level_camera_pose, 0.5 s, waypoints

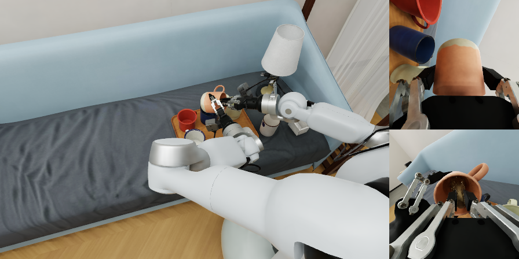R 100 770 647, -86 36 36, 48 35 81, 19. L 76 780 654, -33 21 92, -35 -93 9, 88. Camera 974, 0 84 55, 100 0 0
R525692412414536536548535581019 L519695414467521592465407509088

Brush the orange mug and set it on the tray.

R525692411413536534535497593000 L520695414468521592464407509047
